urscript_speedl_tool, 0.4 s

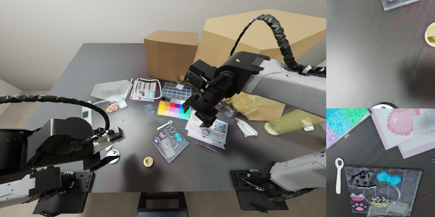R 132 396 180, -15 99 -7, 68 6 -73, 83. L -182 405 65, 42 88 21, 42 2 -91, 75. Camera 541, 1 87 50, 100 -1 0

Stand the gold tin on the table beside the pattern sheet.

speedl(in_tool([-0.013, 0.011, 0.034, -0.09, -0.02, 0.05]), a=5) # right
rq_move(30) # right
speedl(in_tool([0.016, 0.079, 0.075, -0.18, -0.02, 0.32]), a=5) # left
rq_move(63) # left
